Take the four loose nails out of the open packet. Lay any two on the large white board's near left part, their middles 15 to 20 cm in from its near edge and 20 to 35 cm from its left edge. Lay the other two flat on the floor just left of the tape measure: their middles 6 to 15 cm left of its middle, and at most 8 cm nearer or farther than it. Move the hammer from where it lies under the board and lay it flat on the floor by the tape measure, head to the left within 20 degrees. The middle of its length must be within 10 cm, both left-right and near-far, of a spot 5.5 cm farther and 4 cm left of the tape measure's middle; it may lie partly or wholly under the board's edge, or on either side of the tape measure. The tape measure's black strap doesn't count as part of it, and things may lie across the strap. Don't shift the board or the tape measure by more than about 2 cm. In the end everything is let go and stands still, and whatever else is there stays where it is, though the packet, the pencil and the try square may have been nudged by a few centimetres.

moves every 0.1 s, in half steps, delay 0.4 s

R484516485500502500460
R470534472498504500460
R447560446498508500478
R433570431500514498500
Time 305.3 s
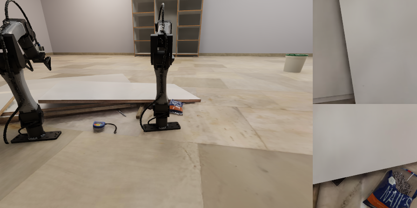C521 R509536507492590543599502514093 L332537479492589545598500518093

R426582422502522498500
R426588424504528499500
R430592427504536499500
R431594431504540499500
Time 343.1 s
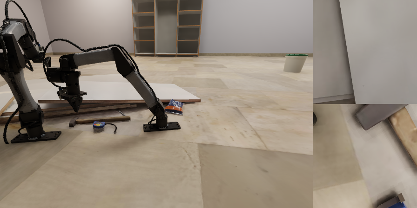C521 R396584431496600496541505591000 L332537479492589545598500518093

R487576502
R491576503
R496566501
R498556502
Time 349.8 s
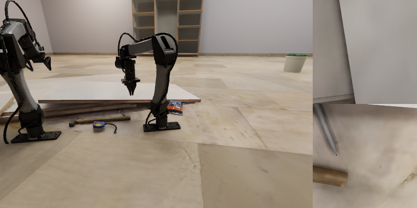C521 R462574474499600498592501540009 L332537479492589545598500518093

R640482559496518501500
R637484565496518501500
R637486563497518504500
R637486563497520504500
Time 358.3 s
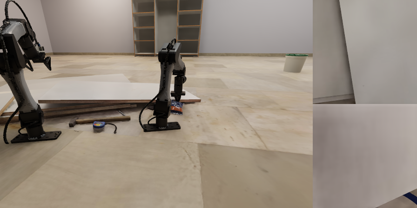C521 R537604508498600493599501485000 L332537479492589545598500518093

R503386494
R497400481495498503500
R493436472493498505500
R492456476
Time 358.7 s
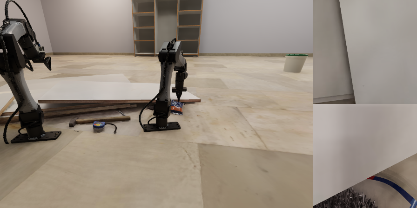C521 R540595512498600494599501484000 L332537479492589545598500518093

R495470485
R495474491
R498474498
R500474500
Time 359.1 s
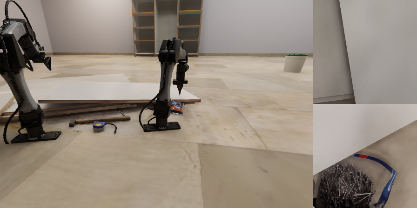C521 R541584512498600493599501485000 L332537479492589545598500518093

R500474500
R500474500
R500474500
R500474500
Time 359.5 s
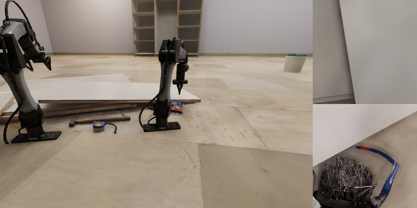C521 R540584510496599490599502485000 L332537479492589545598500518093

R500474500
R500474500
R500474500
R500478502
R500484500
R500494500
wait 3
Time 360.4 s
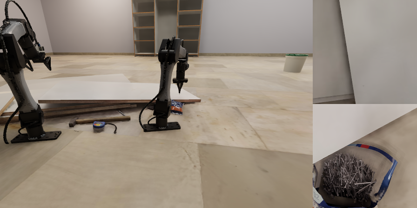C521 R540581510497600492599502485000 L332537479492589545598500518093

R475498492500494500500
R451498481500490498500
R409496462500480498500
R377498452500472498500
R359500445500468498500
R354502442500468498500
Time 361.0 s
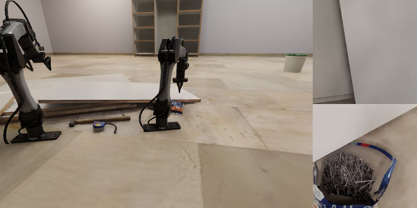C521 R539580510497600493599502486000 L332537479492589545598500518093

R352504439500470498500
R353506435500472498500
R356508430498474498500
R357510426498476498500
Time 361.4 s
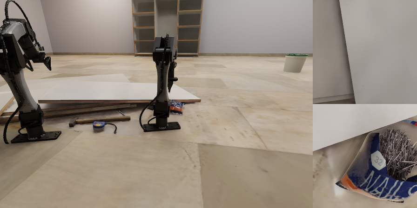C521 R518578502499600494600501505000 L332537479492589545598500518093

R359514424498476498500
R361516423498478498500
R364518421498478498500
R363518425500480498500
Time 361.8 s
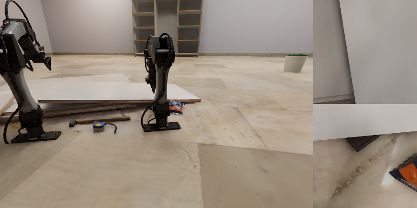C521 R492576492501600497595500530000 L332537479492589545598500518093

R358520430500478498500
R351518435502478500500
R349518433504476503500
R350520427504474503500
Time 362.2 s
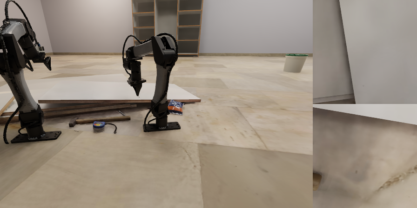C521 R468576478502600497586500551000 L332537479492589545598500518093

R353524423504472503500
R353526421504470503500
R356530420502468500500
R356532418502466500500
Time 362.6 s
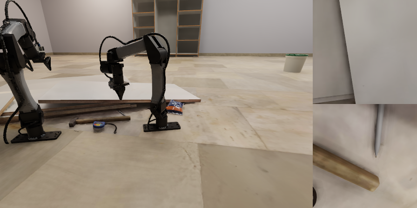C521 R447578466503600497575500566000 L332537479492589545598500518093

R362536417502464498500
R371542414503462496500
R401570430501468492500
R427598444501474492500
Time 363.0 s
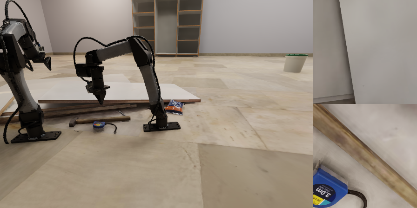C521 R423580452501600498560501580000 L332537479492589545598500518093

R468614472502484488500
R482612489503490492500
R488592498
R492580499
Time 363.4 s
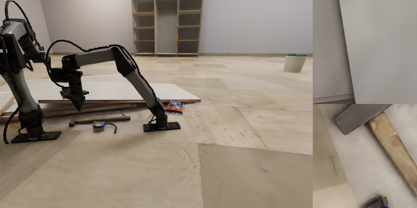C521 R398585436498600498541503591000 L332537479492589545598500518093

R490574498
R492572499
R496562499
R500552500
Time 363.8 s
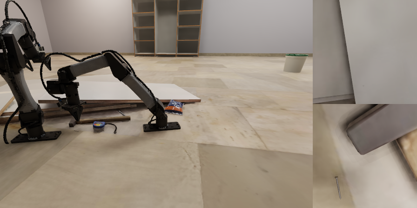C521 R396597434502600498536501593000 L332537479492589545598500518093

R502542500503500496514
R504540501503500496509
R506538499503500494506
R504534499503498494500
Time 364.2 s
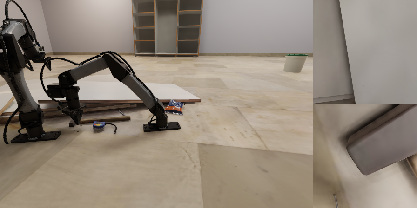C521 R395602434500600498536502593000 L332537479492589545598500518093

R504532499
R504532499
R504532499
R504532499
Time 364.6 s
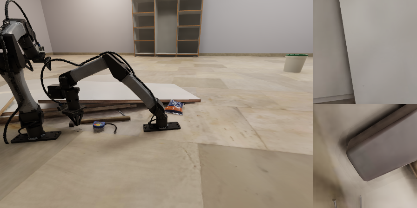C521 R394603434500600498536502593010 L332537479492589545598500518093

R504532501
R504530501
R506526503
R504518503
R504514503
R504514501
R504514503
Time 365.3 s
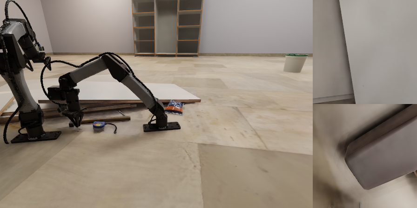C521 R394605434501600498536502593010 L332537479492589545598500518093

R504514503
R504514503
R504514503
R504514503
R504514503
R504510501
R502506500
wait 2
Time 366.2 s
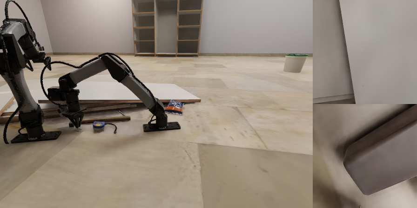C521 R394606434501600498536501593010 L332537479492589545598500518093

R502476500
R502450498
R508402501502502500500
R511362506502504502500
R556358528502516502500
R601366550500528500500
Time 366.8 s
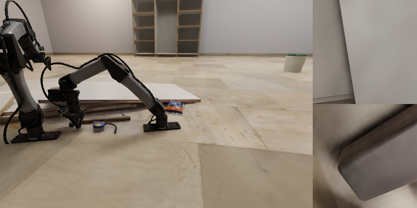C521 R395606434503600499536500593010 L332537479492589545598500518093

R642392572500538498500
R647418587500546500500
R647444587500548500500
R640456582502548502500
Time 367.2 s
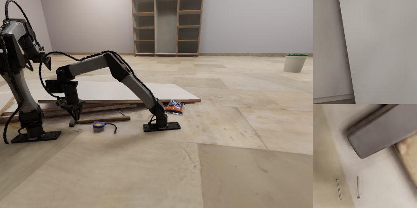C521 R397593435502600499537500593010 L332537479492589545598500518093

R633458576503546507500
R633458576503546507500
R635458577503544507500
R637462577501542504500
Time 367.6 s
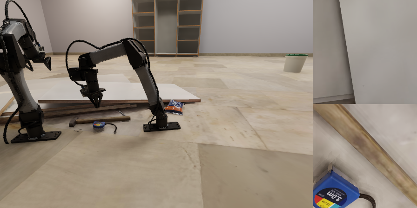C521 R422582449507600498557498582010 L332537479492589545598500518093

R644468572500540500500
R649470567498536498500
R652472561496532497500
R652474559494530497500
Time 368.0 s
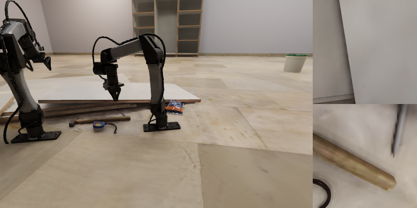C521 R444578463504600497576499565010 L332537479492589545598500518093

R653476555492528497500
R651478551492524499500
R649478551492522501500
R645476552493520503500
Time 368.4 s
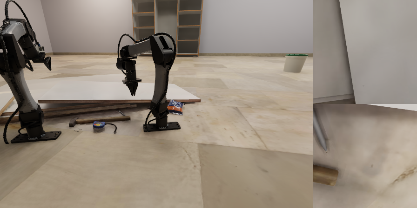C521 R468574477503600495591499542010 L332537479492589545598500518093

R640474559495520503500
R640476559497518506500
R638478559497520506500
R638480557497520506500
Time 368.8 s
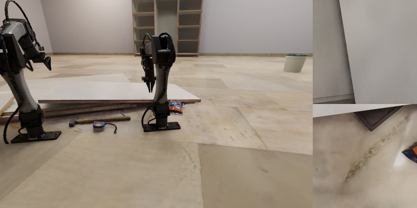C521 R494573489502599490598500520010 L332537479492589545598500518093

R622510544499516504500
R607538527499514504500
R568552508499506504500
R540556505
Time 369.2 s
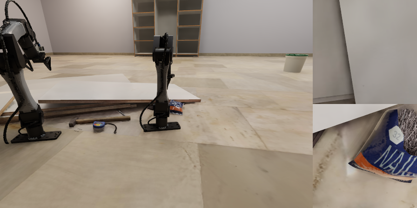C521 R519572500498599487600502501010 L332537479492589545598500518093

R516534503504496501500
R505514505506496499500
R503498509508498499500
R501496504
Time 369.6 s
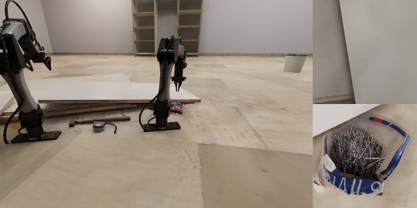C521 R536578504495599485600504491010 L332537479492589545598500518093

R498494500
R498492498
R496492497
R496492497
